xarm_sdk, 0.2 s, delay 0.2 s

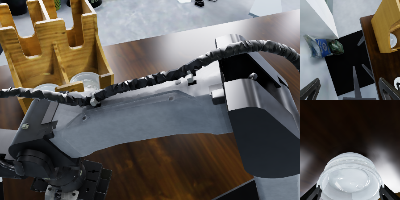R 136 56 49, 18 -7 -98, 38 93 0, 89. L 278 361 313, 49 3 -87, 1 -100 -3, 93. Camera -83 7 554, 63 -21 -75, -21 -97 10
right.set_servo_cartesian([136.2, 56.1, 49.0, 179.8, 11.0, 157.9])
right.set_gripper_position(814)
left.set_servo_cartesian([278.0, 361.3, 313.4, -178.1, -29.1, -0.6])
left.set_gripper_position(850)

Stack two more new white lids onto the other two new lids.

right.set_servo_cartesian([140.6, 54.6, 41.5, 180.4, 3.9, 157.6])
right.set_gripper_position(786)
